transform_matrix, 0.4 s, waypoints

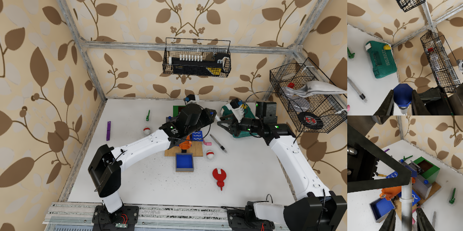R 332 -157 295, 47 77 -44, 82 -56 -11, 29. L 357 -113 320, 68 -70 -24, -24 -52 82, 25. Camera -128 51 879, 64 1 -77, 3 -100 1
right matrix: 0.332 0.819 0.468 0.332 0.310 -0.563 0.766 -0.157 0.891 -0.110 -0.441 0.295; gripper: 0.029
left matrix: 0.698 -0.238 0.675 0.357 0.497 -0.518 -0.696 -0.113 0.515 0.822 -0.243 0.320; gripper: 0.025

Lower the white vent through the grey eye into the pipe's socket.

right matrix: 0.300 0.816 0.494 0.303 0.319 -0.573 0.755 -0.200 0.899 -0.069 -0.432 0.306
left matrix: 0.698 -0.238 0.675 0.357 0.497 -0.518 -0.696 -0.113 0.516 0.822 -0.244 0.320; gripper: 0.000
